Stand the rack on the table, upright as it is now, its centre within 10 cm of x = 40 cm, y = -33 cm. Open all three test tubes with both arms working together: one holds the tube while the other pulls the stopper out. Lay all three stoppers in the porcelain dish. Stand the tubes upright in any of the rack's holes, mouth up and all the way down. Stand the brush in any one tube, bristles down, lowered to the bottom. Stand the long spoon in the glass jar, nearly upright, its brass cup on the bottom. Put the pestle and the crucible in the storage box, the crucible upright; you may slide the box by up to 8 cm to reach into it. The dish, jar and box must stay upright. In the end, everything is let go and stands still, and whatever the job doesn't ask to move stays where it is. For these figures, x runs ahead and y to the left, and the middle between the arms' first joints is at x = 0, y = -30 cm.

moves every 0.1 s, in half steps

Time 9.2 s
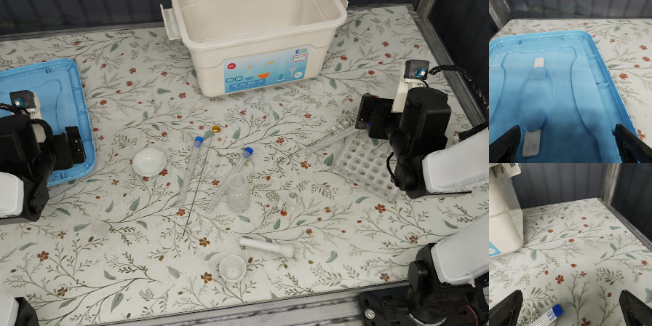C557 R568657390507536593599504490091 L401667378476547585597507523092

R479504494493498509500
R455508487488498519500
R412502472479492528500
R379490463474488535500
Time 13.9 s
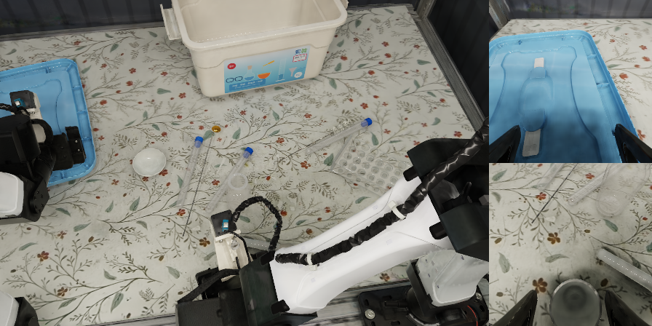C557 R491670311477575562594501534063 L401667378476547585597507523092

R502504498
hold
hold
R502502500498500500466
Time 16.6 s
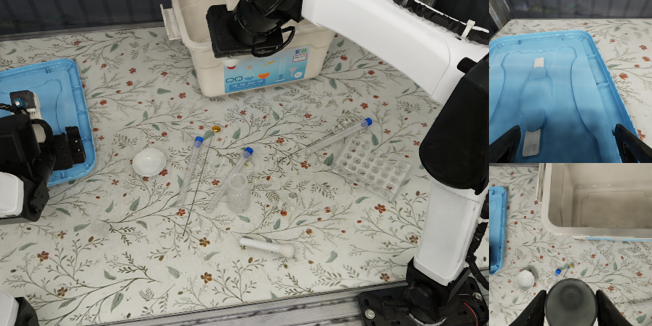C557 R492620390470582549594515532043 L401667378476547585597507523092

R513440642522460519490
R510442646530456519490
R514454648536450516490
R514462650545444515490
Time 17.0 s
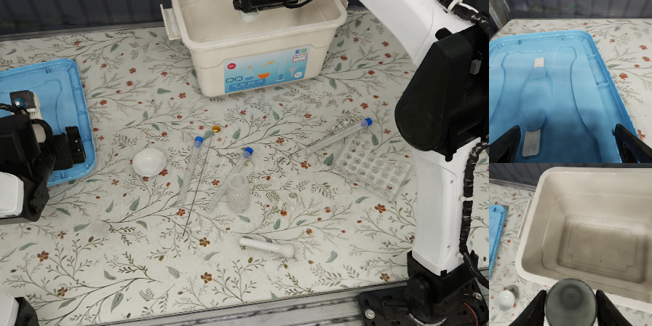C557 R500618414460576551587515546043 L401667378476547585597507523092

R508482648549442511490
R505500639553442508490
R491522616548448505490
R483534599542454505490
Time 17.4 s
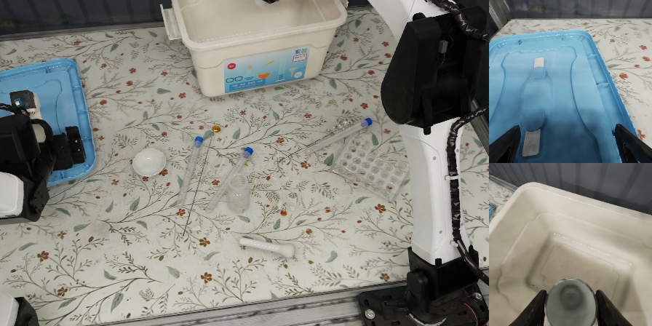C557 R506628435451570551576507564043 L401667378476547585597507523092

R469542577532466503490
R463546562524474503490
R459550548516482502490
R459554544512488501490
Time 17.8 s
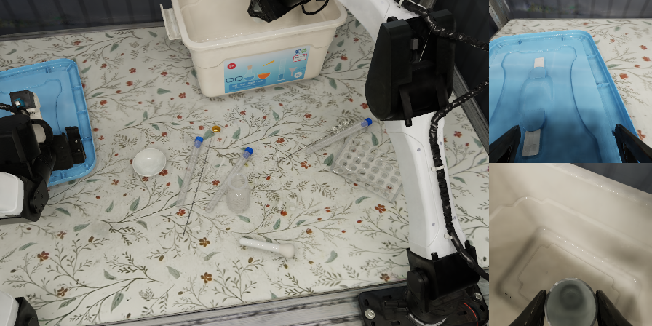C557 R505644442449572548570502571043 L401667378476547585597507523092

R459554540508490503490
R456554535506492501490
R456550533506494501490
R461550526504494500490
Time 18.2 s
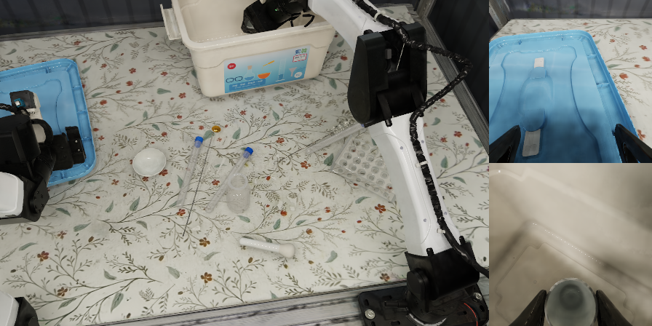C557 R501658447450574546569501573043 L401667378476547585597507523092

R470544517504496500490
R476540514502496500490
R481528512504496500490
R480524514504496500490
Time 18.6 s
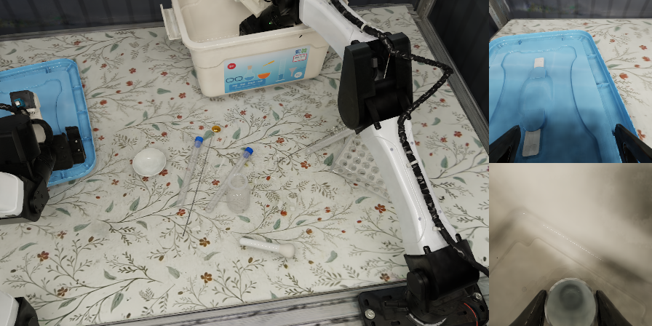C557 R500668448453577543568501573043 L401667378476547585597507523092

R483516510504496502490
R481504508506496505490
R481500504504496504490
R482500502504496504490
R484500502504496504490
R484500502504496504490
R482500502504496504490
R484500502504496504490
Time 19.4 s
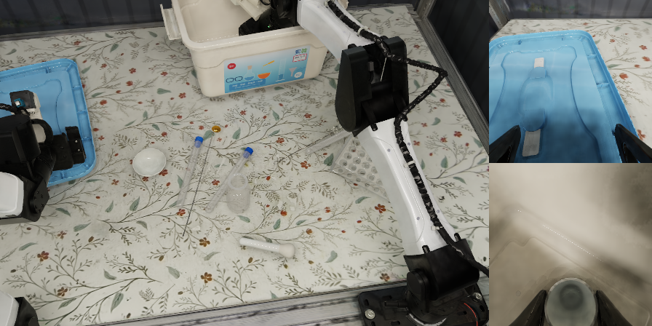C557 R499669448453577544568500573044 L401667378476547585597507523092

R484500502504496504490
R488500503504496504490
R492500503
R496500502
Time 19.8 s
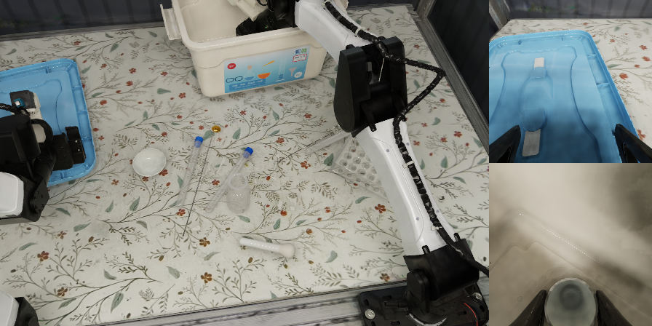C557 R498669449452576545568499574044 L401667378476547585597507523092

hold
hold
hold
hold
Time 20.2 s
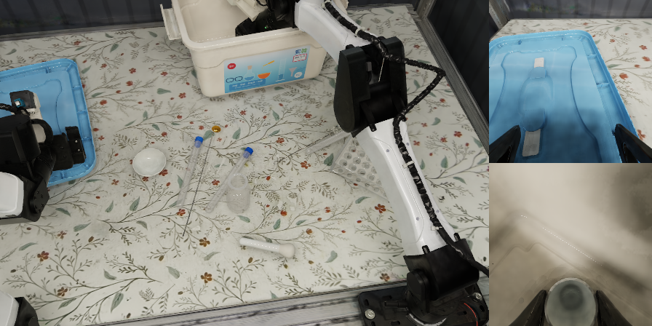C557 R497669449451575544567500574044 L401667378476547585597507523092

hold
hold
hold
R504500500498500500515
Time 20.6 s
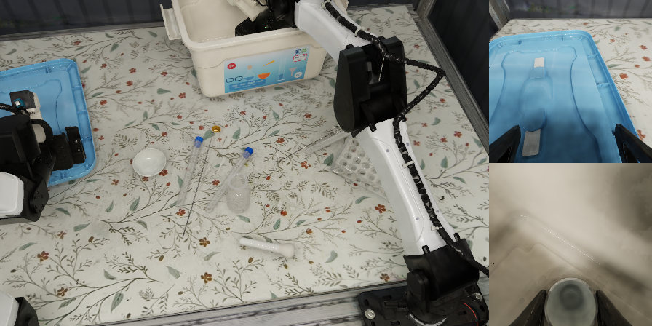C557 R497669449451575544567500574045 L401667378476547585597507523092

R502500500498500500515
R502500500498502500512
R502494500
R502488502
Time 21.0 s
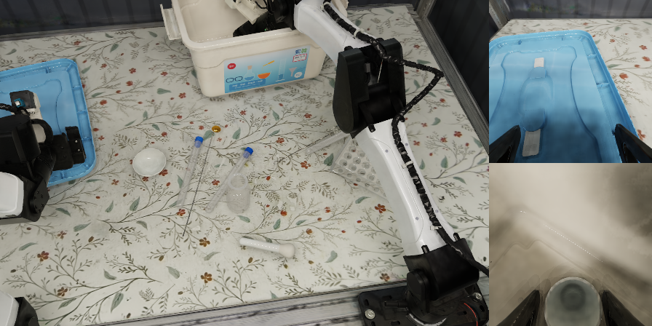C557 R497671448451576543567501575057 L401667378476547585597507523092

R502486504
R502472504504500502500
R500458504
R498446504505500507500
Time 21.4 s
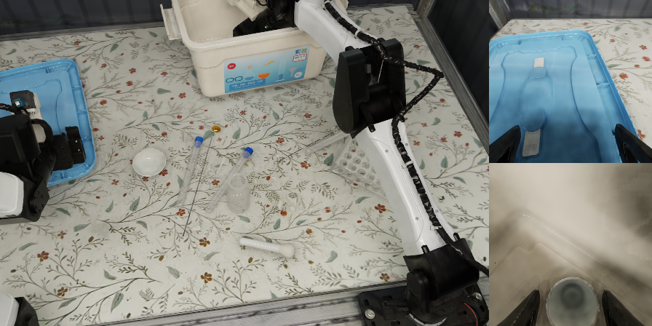C557 R497668448451575544567500575057 L401667378476547585597507523092

R496434502505498509500
R500430496505498511500
R501412492507500511500
R509394487509500513500
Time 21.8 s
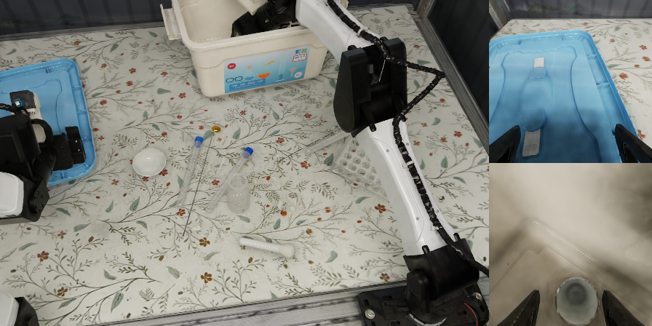C557 R496665447448575542565503576057 L401667378476547585597507523092

R518360486514500516500
R524322486522502521500
R530302487526502523500
R531300475526504521500
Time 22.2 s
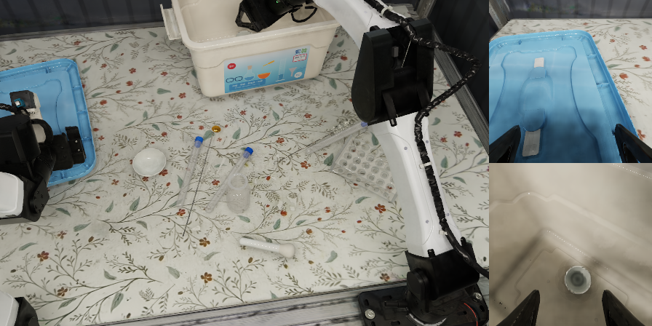C557 R500646444444569546566503575057 L401667378476547585597507523092

R532308463522504519500
R524346428511506509500
R515376399500506502500
R509424362490506495500
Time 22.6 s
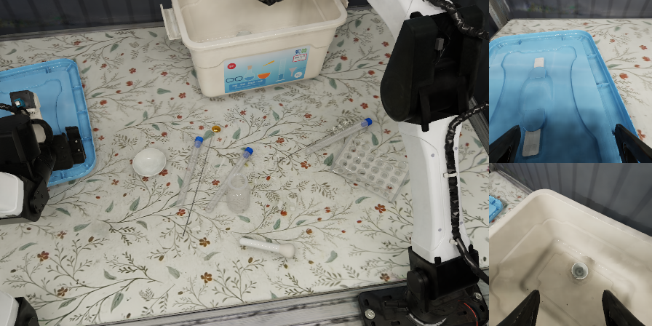C557 R504624434443565550567502574057 L401667378476547585597507523092

R505452342485506488500
R501482325486502484500
R505494329488502483500
R516512337492500483483
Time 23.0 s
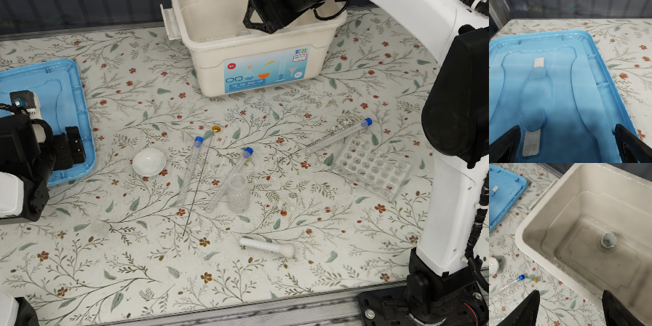C557 R503622405447574541565505576054 L401667378476547585597507523092

R521522343494500483483
R521536347496498485491
R518544351497494488500
R513554359501492490500
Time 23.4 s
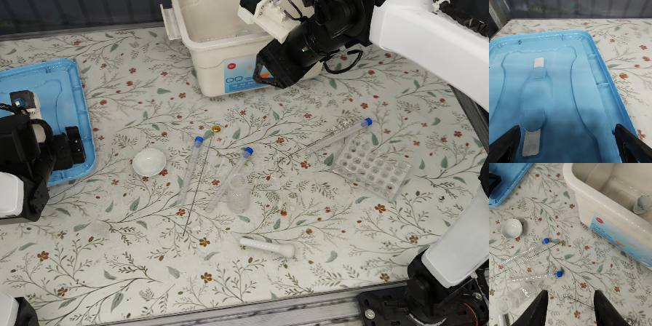C557 R506630378451581533561505579041 L401667378476547585597507523092

R511560366505490492500
R506566372507486495500
R502570375507482495500
R497576381508480497500
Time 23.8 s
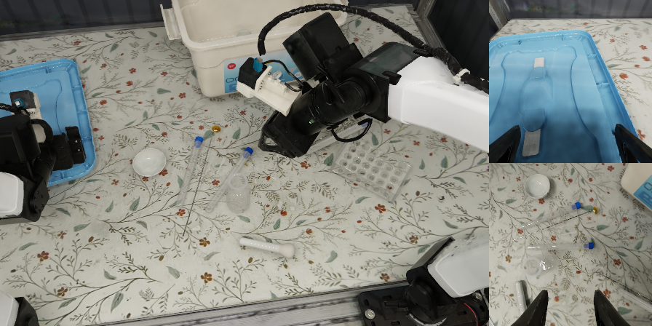C557 R507643353452584525550504586041 L401667378476547585597507523092

R495580383508478497500
R493584383506476497500
R493582384508474499500
R493570401508476499500
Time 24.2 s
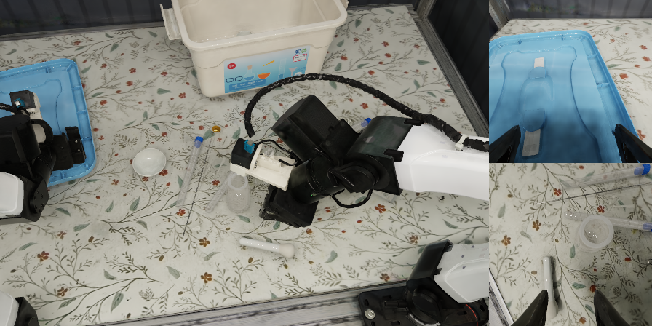C557 R506658330452587514533502594041 L401667378476547585597507523092

R495558417506478501500
R492528459508490503500
R493510489508498505500
R497498508507504507500
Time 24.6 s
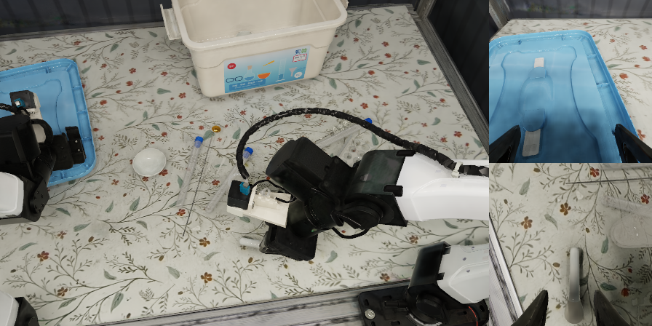C557 R505663321452587510524502597041 L401667378476547585597507523092

R501500510506506505500
R503502506506506503500
R504504504506504503500
R506502505504504502500
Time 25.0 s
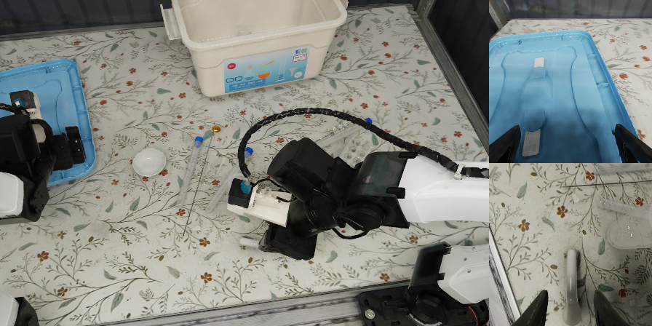C557 R505663322451586513525500597041 L401667378476547585597507523092

hold
hold
hold
hold
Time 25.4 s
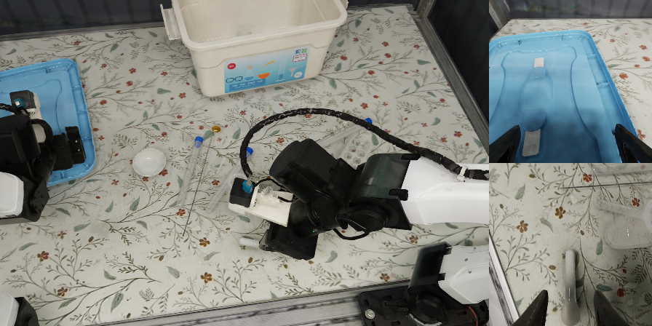C557 R506663322450586514526500597041 L401667378476547585597507523092

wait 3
R502524500
R506548499500498498500
R506568499
R502572500
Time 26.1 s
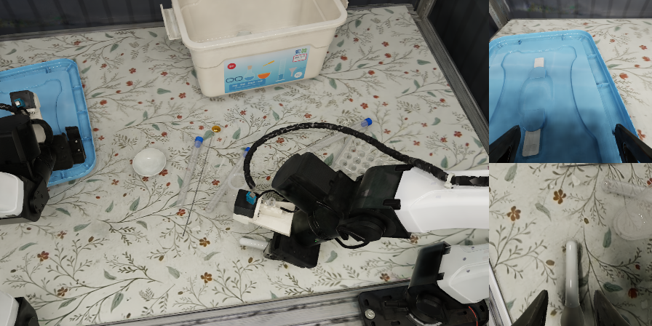C557 R508672321452587512526500597041 L401667378476547585597507523092

R494548503
R487526507504498504500
R483504508503498506500
R487502507
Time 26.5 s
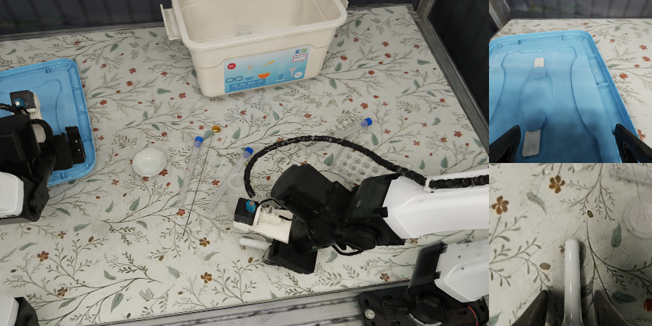C557 R507676321451586513526500597041 L401667378476547585597507523092

R496504504
R498506502
R500506500
R502506500
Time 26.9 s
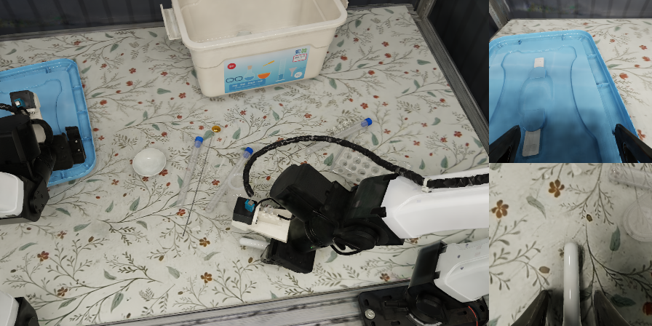C557 R507676321451586513526500597041 L401667378476547585597507523092

R502504498
hold
hold
hold
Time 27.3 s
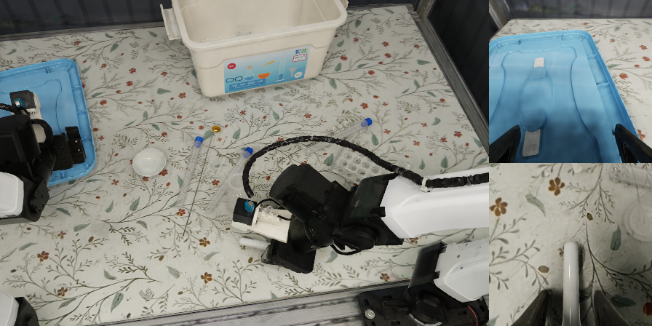C557 R507676322451586513525499597041 L401667378476547585597507523092

hold
hold
R500502498500500500466
R500502498500500500466
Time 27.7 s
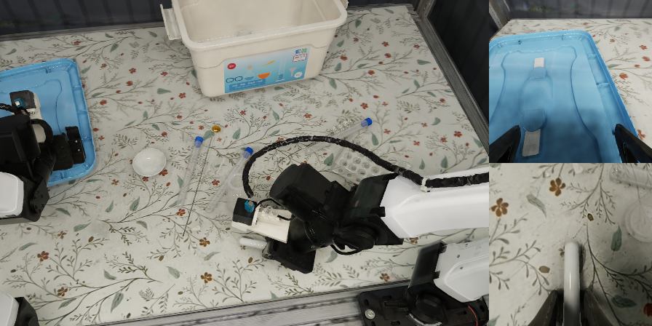C557 R507676321451586513525500597019 L401667378476547585597507523092

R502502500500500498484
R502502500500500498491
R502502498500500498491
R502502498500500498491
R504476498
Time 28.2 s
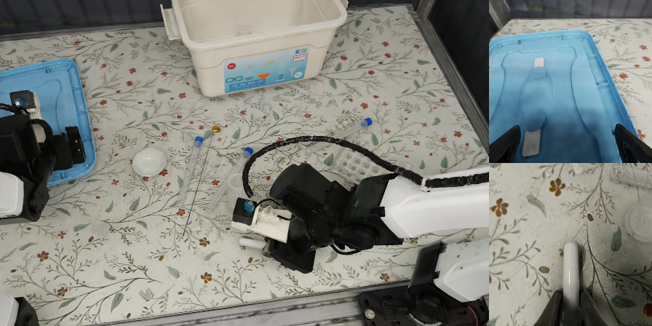C557 R507676321451586513525500597016 L401667378476547585597507523092

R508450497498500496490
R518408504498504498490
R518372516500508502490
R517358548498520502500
